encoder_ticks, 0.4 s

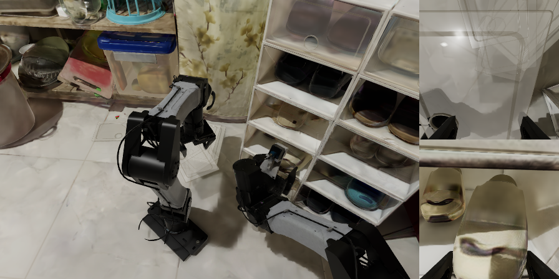R joints 74 133 93 14 70 22, 306 165 147, 99 2 -15, 3 -100 3, 81. L joints 28 75 60 -75 0 -41, 179 404 128, -1 0 -100, 93 -37 -1, 69. Camera -196 5 786, 50 45 -74, 67 -74 0
2888,3562,3102,2212,2850,2304,81,2363,2897,2728,1190,2050,1586,69

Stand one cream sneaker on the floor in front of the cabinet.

2894,3543,3105,2210,2863,2296,70,2363,2897,2728,1190,2050,1586,59
